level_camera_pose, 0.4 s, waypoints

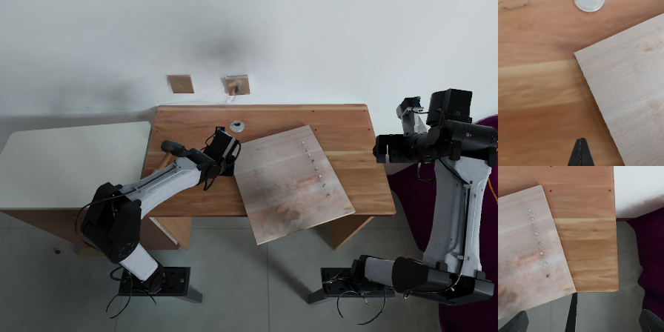R 362 597 380, 1 88 48, 100 -1 -1, 95. L -106 795 464, 4 83 55, 99 3 -10, 0. Camera 905, -2 87 49, 100 2 0
R591649345501588548600499499095 L474699366504583555599503490000

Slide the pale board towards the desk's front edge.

L476714370505577563600500492000
